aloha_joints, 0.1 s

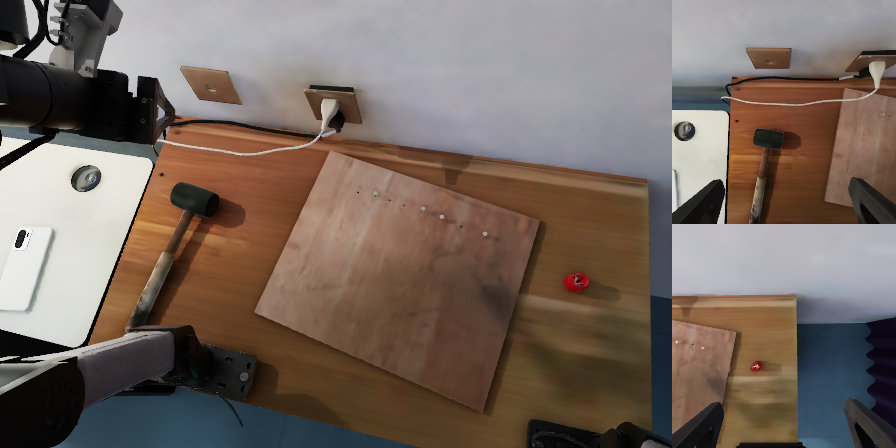R joints -14 76 98 -85 -6 -12, 272 -353 317, 47 2 -88, 1 -100 -2, 92. L joints 12 77 100 -84 7 10, 279 354 324, 49 0 -87, 1 -100 0, 92. Camera 46 12 738, 31 16 -94, 21 -97 -10
[0.217, 1.339, 1.745, -1.463, 0.117, 0.173, 1.00, -0.239, 1.330, 1.716, -1.477, -0.112, -0.210, 1.00]

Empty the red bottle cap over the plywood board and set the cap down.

[0.217, 1.339, 1.745, -1.463, 0.117, 0.173, 1.00, -0.232, 1.311, 1.686, -1.454, -0.110, -0.195, 0.61]
